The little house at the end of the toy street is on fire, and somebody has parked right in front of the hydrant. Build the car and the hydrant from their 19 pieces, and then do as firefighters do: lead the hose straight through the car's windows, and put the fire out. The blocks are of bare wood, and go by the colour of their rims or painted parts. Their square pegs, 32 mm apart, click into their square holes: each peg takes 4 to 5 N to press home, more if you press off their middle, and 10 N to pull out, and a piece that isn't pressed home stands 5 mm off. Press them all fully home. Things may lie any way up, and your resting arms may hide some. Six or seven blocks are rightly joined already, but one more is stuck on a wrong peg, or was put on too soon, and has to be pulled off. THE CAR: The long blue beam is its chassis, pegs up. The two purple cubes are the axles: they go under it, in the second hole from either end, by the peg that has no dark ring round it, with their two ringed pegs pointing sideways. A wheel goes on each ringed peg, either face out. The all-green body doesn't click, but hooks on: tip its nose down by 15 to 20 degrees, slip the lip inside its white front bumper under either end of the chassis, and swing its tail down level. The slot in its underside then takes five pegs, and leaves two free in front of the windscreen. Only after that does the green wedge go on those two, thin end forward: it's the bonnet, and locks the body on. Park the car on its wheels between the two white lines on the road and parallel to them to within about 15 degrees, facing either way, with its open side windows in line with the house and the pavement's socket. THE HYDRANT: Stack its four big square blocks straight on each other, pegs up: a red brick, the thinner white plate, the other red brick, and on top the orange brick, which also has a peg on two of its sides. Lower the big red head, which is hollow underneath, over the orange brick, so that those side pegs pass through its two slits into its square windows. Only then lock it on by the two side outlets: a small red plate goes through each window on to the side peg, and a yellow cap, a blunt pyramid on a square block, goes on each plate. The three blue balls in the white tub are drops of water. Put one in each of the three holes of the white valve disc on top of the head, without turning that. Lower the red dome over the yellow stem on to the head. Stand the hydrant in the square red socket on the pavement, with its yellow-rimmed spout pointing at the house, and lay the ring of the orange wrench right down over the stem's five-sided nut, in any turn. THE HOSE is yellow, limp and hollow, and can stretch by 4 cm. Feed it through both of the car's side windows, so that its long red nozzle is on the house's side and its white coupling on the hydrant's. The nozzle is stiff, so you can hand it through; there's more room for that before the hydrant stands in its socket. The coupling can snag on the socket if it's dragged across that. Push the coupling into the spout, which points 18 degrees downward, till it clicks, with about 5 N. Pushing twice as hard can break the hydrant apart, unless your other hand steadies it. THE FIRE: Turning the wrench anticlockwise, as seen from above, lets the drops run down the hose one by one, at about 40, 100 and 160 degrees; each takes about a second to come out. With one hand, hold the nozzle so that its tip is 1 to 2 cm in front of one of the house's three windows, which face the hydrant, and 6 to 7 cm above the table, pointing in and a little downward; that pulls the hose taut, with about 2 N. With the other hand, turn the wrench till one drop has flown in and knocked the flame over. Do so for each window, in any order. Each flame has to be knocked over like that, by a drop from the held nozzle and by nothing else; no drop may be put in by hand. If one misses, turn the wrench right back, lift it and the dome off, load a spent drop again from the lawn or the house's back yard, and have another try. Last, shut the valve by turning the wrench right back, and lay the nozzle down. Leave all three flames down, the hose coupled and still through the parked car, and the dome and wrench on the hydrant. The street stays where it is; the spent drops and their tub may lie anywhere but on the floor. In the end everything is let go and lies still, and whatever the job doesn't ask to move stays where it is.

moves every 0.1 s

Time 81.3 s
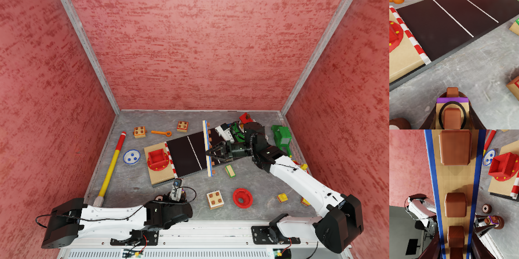C551 R511651341404527498525590535031 L486704322525563574596493473031

R471539488472499492490 L517466498503529489490
R472538488473499492490 L519464497504531489490
R472537488474499493490 L519463496504532488490
R473534489475499494490 L520462495505533488490
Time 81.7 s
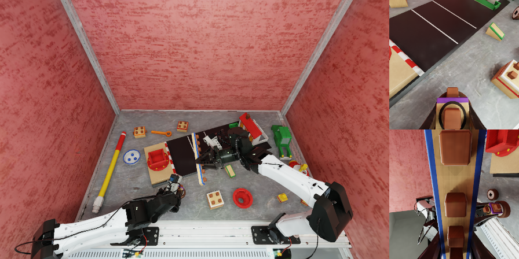C551 R502661336406533487531594512031 L486697324546559566587486453031

R473531489477499494490 L521460493505534487490
R476529490480499495490 L521459490506536487490
R478526491482499495490 L521457488506537486490
R482521493485499496490 L519451486507538484490
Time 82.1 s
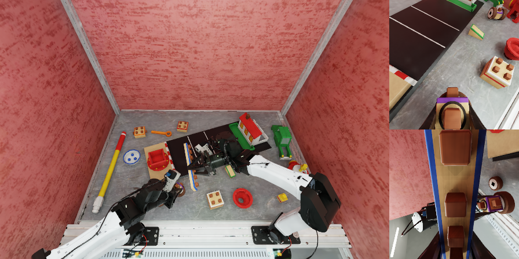C551 R496668332409534479536593496031 L485694324560558555576481438031

R485518494487499497490 L518443485509539482490
R490511497491500499490 L514442483511539481490
R493506498495500500490 L510446480511540482490
R496503499 L510456480511533485490
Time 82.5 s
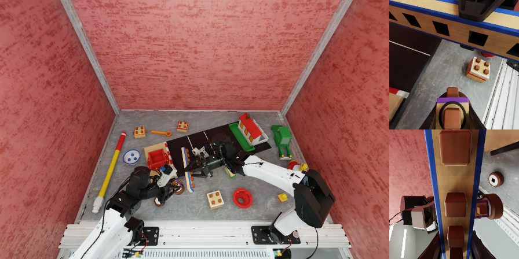C551 R492671331409534476538591486031 L484686324579550536554472421031

R497505498 L507461479512531485490
R498505498 L504465479512528486490
R498506498 L501466485512523487490
R498506498 L502468487512521488490
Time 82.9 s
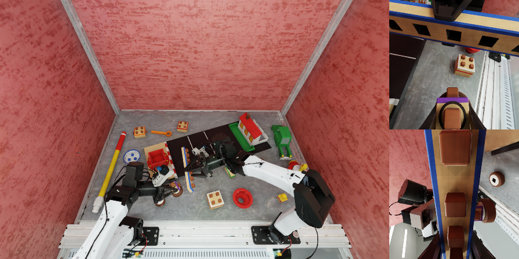C551 R492671331409534476538591486031 L483684320587545520536469412031

R498506498 L502470487512519488490
R498506498 L500471489512516489490
R498506498 L501472492512513489490
R498506498 L505470494511510490490
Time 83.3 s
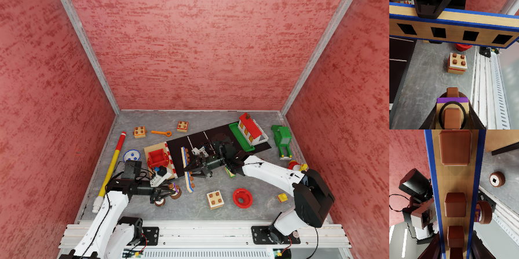C551 R492671331409534475538591486031 L481683318590542511525468409031

R499506498 L508468496511507491490
R500504498 L508467499510505492490
R501503498 L508468500510504492490
R501503498 L507471501508504492490
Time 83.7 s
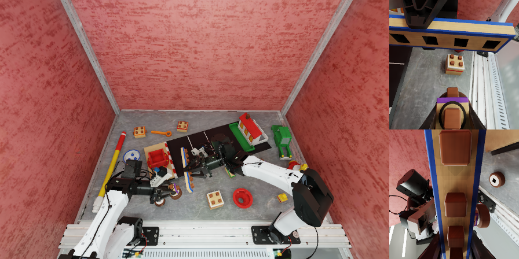C551 R492671331409534475538591486031 L482682317591541509523470408031

R501503498 L506474501507503492490
R501503498 L505474502508503492490
R501503498 L505474502508503492490
R501503498 L505474502508503492490
R501503498 L506474502508503492490
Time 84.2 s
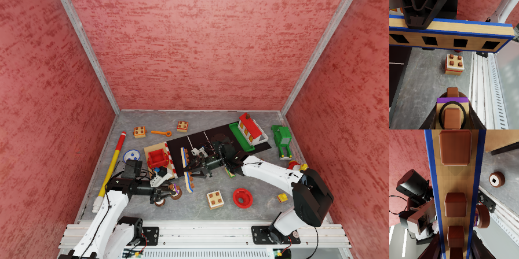C551 R492671331409534475538591486031 L482682317591541509523469408031

R501503498 L506474502508503492490
R500502499 L505474502508503492490
L505474502509504492490
L505474502509504492490
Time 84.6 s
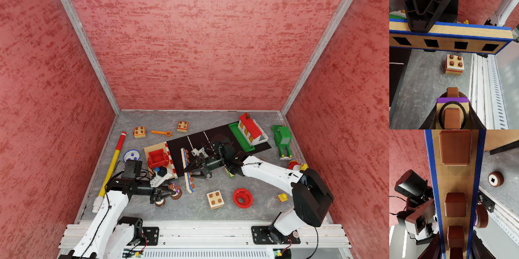C551 R492672331409534475539591485031 L482682317591541509523469408031

L506474501508504492490
L506474501508504492490
L505474501508503492490
L505474502508503492490
L505474502508503492490
L506475501508504492490
L505475501508504492490
L505474502508503492490
L505474502508503492490
L506474501508504492490
L506475501508504492490
L505474502508503492490
L505474502508503492490
L505475502508503492490
L505475502508503492490
L505475501508503492490
L506474501508504492490
L506475501508504492490
L505475502508503492490
L505475502508503492490
L505475502508503492490
L506475501508504492490
L505475501508504492490
L505475502508503492490
L505474502508503492490
L506474501508504492490
L506475501508504492490
L505475502508503492490
L505475502508503492490
L505475502508503492490
L506475501508504492490
L505475502508503492490
L505475502508503492490
L505475502508503492490
L506475501508504492490
L506475501508504492490
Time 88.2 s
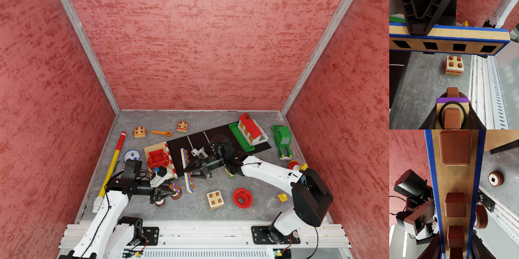C551 R492672331410534475539591485031 L482681317591540509522470407031

L505477502507503493490
L504479502506503494490
L504480502506502494490
L504480501506502494490
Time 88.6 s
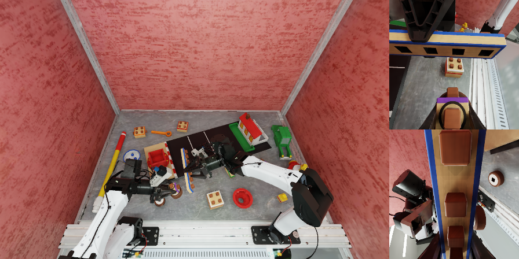C551 R492672331410534475539591485031 L482680317592539509522471407031

L504482501506502494490
L504482501506503494490
L504483501505503494490
L504483500505503494490
L504483500505503495490
L504483500505503495490
L503483500505503495490
L503483500506502495490
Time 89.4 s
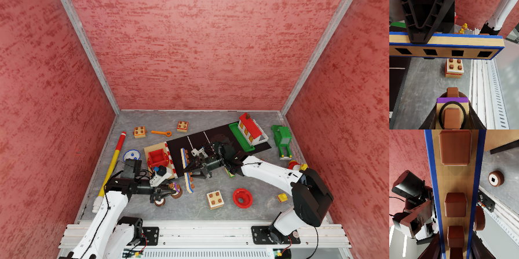C551 R492672331410534475539591485031 L482679317592539510522471407031

L503483500506502495490
L504483500505503495490
L504484501505503495490
L503484501505502495490
L503483500505502495490
L504483500505502495490
L504484501505502495490
L503484501505503495490
L503484501505503495490
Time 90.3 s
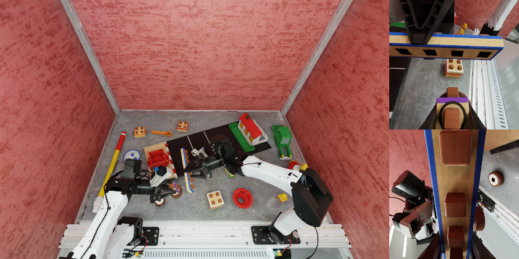C551 R492672331410534475539591485031 L482679317592539510522471407031

L503484501505503495490
L504483500506503495490
L504483500506502494490
L504483500505502494490
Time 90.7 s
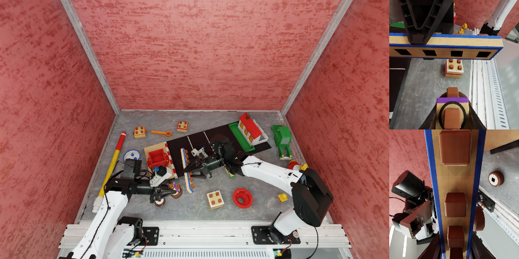C551 R492672331410534475539591485031 L482679317592538510522472407031

L503484501505502495490
L503485500504502495490
L503485500505502495490
L503485500504503495490
L503485500504503495490
L503485500504502495490
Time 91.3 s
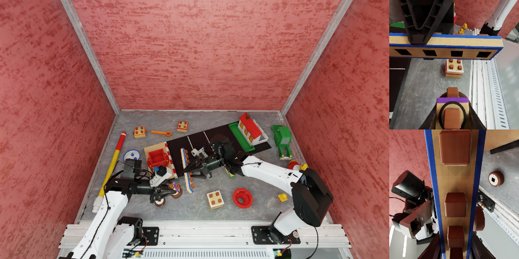C551 R492672331410534475539591485031 L482679317592539510522472407031

L504483500505503495490
L504483500505503495490
L504484501505502495490
L503483501505502494490
L503484501505502495490
L503485501505502495490
L504484500505503495490
L503484500505502495490
L503485501504502495490
L503484501505502495490
L504485501504502495490
L504484500505502495490
L503485501505502495490
L503485501505502495490
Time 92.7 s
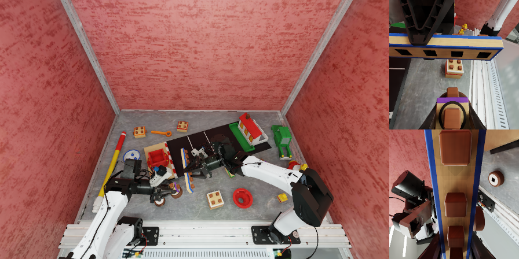C551 R492672331410534475539591485031 L482679317592538510522471407031

L503485501505503495490
L503485501505503495490
L503485500505503495490
L504484500505503495490
L504484499505503495490
